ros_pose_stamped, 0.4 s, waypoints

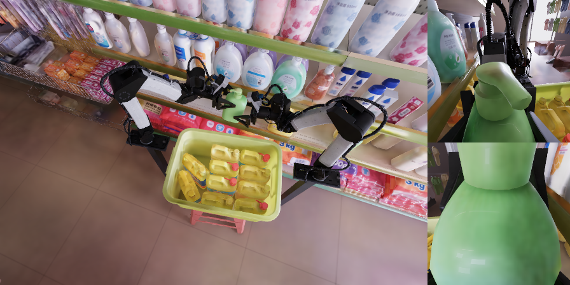R 169 -2 320, 6 99 -14, 100 -7 -2, 93. L 170 20 381, -9 -99 -5, -100 9 -2, 61. Camera -407 -17 1077, 45 10 -89, 22 -98 0
right_pose: {position: {x: 0.1694, y: -0.0021, z: 0.3200}, orientation: {x: -0.557, y: -0.512, z: -0.472, w: 0.453}}
right_gripper: {position: 0.0934}
left_pose: {position: {x: 0.1697, y: 0.0199, z: 0.3811}, orientation: {x: 0.482, y: -0.539, z: 0.472, w: 0.504}}
left_gripper: {position: 0.0609}

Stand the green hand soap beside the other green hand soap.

right_pose: {position: {x: 0.1693, y: 0.0065, z: 0.3287}, orientation: {x: -0.546, y: -0.505, z: -0.485, w: 0.460}}
right_gripper: {position: 0.0937}
left_pose: {position: {x: 0.1702, y: 0.0194, z: 0.3808}, orientation: {x: 0.481, y: -0.538, z: 0.474, w: 0.505}}
left_gripper: {position: 0.0213}
